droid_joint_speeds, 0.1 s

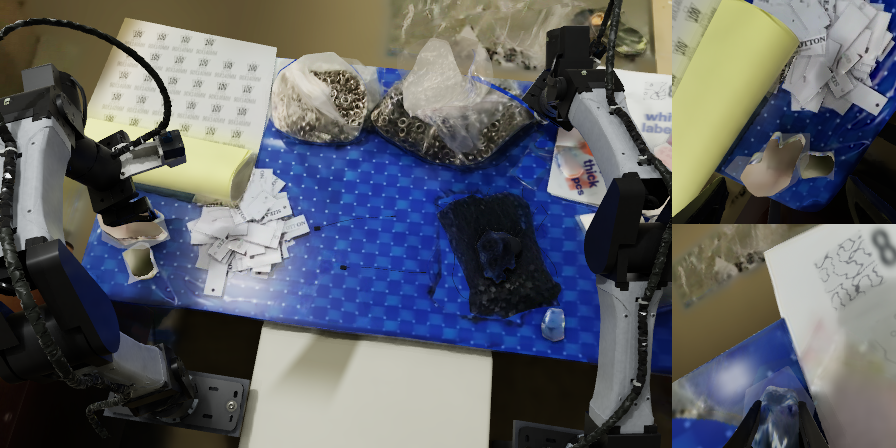R joints 10 151 130 -42 15 37, 610 -254 18, 48 -18 -86, -49 -87 -9, 26. L joints 26 93 76 -72 15 86, 280 400 142, 13 -22 -97, -87 -50 0, 85. Camera -15 56 900, 35 6 -93, 14 -99 -1

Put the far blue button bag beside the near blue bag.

[0.00, -0.32, -0.16, -0.17, -0.03, -0.04, 1.00, 0.00, 0.00, 0.00, 0.00, 0.00, 0.00, 0.09]
